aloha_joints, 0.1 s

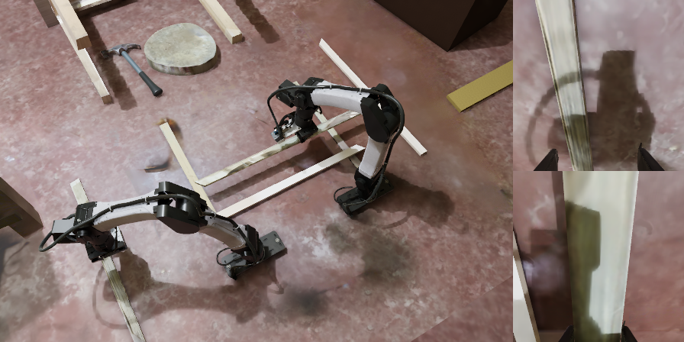R joints 21 94 67 -62 1 -68, 269 -118 95, 3 0 -100, 100 -1 3, 31. L joints 64 122 104 -70 1 67, 187 599 93, 2 4 -100, -5 -100 -4, 56. Camera -378 419 1292, 44 -24 -87, -49 -87 0
[1.116, 2.134, 1.817, -1.221, 0.016, 1.167, 0.61, 0.366, 1.635, 1.168, -1.084, 0.013, -1.193, 0.34]

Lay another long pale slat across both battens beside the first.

[1.167, 2.277, 1.937, -1.235, 0.013, 1.161, 0.60, 0.455, 1.718, 1.177, -1.042, 0.005, -1.104, 0.00]
